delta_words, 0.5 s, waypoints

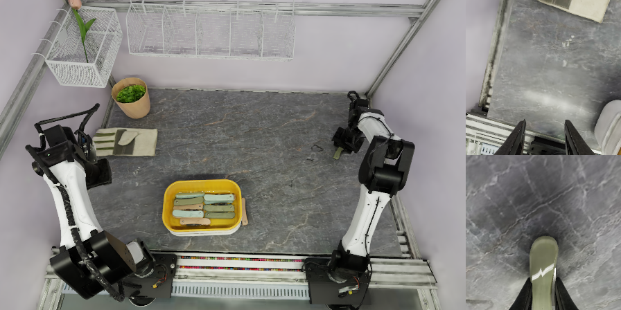R 452 922 537, 6 100 8, 83 -1 -55, 23. L -377 744 319, -7 97 23, 96 0 29, 40. Camera 936, 2 88 48, 100 -2 0

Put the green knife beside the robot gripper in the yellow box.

R left 91 up 88 near 57 ccw 24 close 19 L tipaway 0 close 1
